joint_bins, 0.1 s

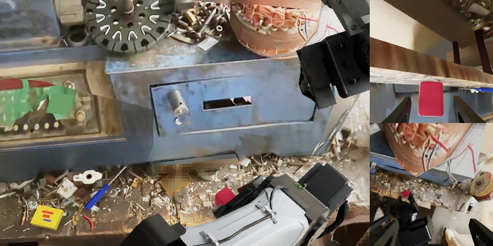R joints -12 77 98 -83 -6 -12, 280 -271 316, 48 0 -88, 3 -100 2, 92. L joints -67 134 98 -49 -44 95, 287 -138 29, 67 22 -71, -34 94 -2, 56. Camera -2 -4 712, 57 -13 -81, -30 -95 -6

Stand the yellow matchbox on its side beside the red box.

128 128 128 128 128 128 255 128 128 128 128 128 128 156
